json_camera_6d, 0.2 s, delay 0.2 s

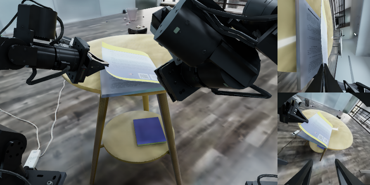R 72 -43 415, -25 -6 97, 82 -54 18, 58. L -98 -79 548, 72 1 70, 42 -81 -42, 3. Camera 290, -3 -85 -52
{"right": {"position": [0.072, -0.043, 0.415], "rotation": [-0.516, -0.837, -0.182, 0.820, -0.545, 0.176], "gripper": 0.058}, "left": {"position": [-0.098, -0.079, 0.548], "rotation": [-0.556, -0.592, 0.583, 0.419, -0.806, -0.419], "gripper": 0.003}}

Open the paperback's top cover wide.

{"right": {"position": [0.019, -0.025, 0.413], "rotation": [-0.538, -0.767, -0.349, 0.781, -0.610, 0.136], "gripper": 0.051}, "left": {"position": [-0.114, -0.056, 0.514], "rotation": [-0.612, -0.576, 0.542, 0.414, -0.817, -0.401], "gripper": 0.000}}
